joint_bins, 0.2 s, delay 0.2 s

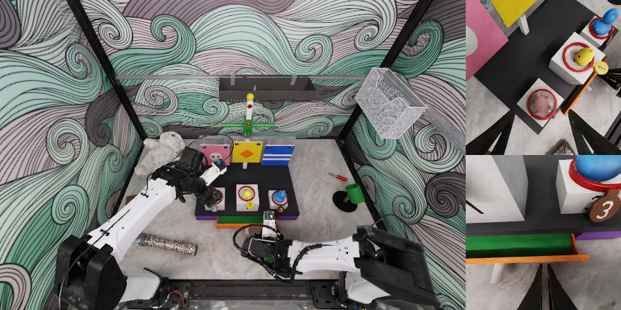R joints 71 95 38 -14 45 66, 205 -66 32, 75 -1 -66, -3 -100 -2, 10. L joints -22 82 66 -46 15 24, 307 133 166, 33 -41 -85, -76 -65 1, 80. Camera -55 59 792, 65 0 -76, 0 -100 0

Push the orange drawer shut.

124 130 130 130 127 124 22 128 128 128 128 128 128 211
